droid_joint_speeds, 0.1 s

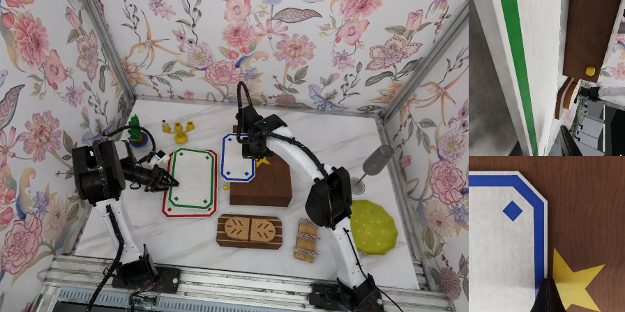R joints 38 136 130 -68 10 32, 428 -1 107, 31 2 -95, 7 -100 0, 0. L joints 22 125 74 -77 56 41, 301 279 54, 0 -89 -45, 4 -45 89, 27. Camera -101 41 899, 54 4 -84, 9 -100 2

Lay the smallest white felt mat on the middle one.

[0.00, 0.00, 0.00, 0.00, 0.00, 0.00, 1.00, 0.03, -0.02, -0.06, 0.15, -0.13, -0.08, 0.70]
